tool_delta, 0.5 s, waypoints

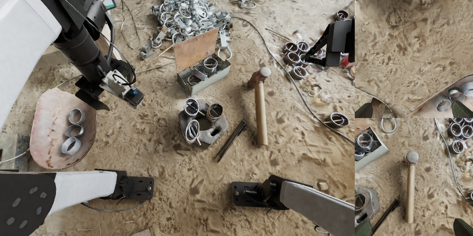R 309 235 228, 2 87 49, 100 -1 -2, 92. L -184 342 215, 1 100 -2, -54 -1 -84, 90. Camera 542, -4 92 39, 100 4 0

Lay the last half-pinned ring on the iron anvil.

R500500500500500500501 L497504496500498499501
